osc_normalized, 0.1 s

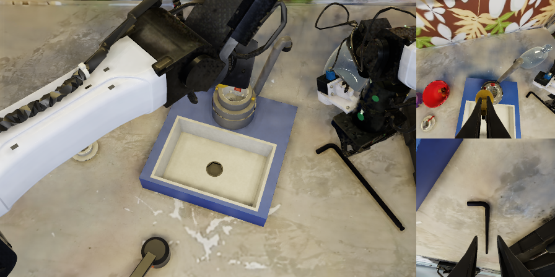R 333 -263 59, -7 -4 -100, 50 -87 0, 31. L 413 -25 212, 67 -16 -72, -25 -97 -2, 8. Camera 4 0 696, 48 0 -88, 0 -100 0

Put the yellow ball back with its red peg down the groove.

[0.000, 0.000, 0.000, 0.000, 0.000, 0.000, 0.32, 0.005, -0.020, -0.018, -0.006, -0.003, -0.012, 1.00]
